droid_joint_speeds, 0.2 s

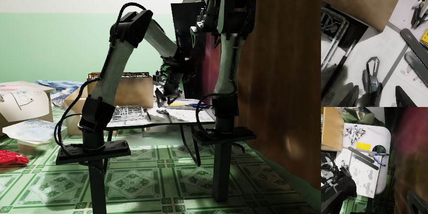R joints -14 78 98 -83 -7 -12, 281 -269 302, 49 1 -87, -1 -100 -1, 94. L joints -57 120 87 -48 -30 -77, 304 -93 48, 51 14 -85, 37 -93 6, 53. Camera -696 211 315, 93 -27 -26, -28 -96 -1

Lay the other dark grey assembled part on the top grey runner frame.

[0.00, 0.00, 0.00, 0.00, 0.00, 0.00, 0.00, 0.00, 0.05, 0.01, -0.07, -0.01, -0.13, 0.42]
